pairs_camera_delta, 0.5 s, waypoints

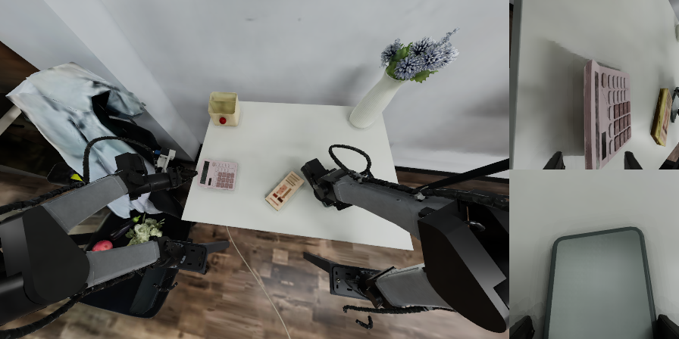R 333 70 600, 70 2 72, 35 86 -36, 93. L -238 20 603, 73 -18 66, 62 -25 -75, 46. Camera 614, -6 -39 -92

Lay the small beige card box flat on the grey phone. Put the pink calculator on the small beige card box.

R: position x=-44 y=-2 z=-58 rotation rx=-1.5 ry=-1.4 rz=+0.0 grip=+1 | L: grip=-1
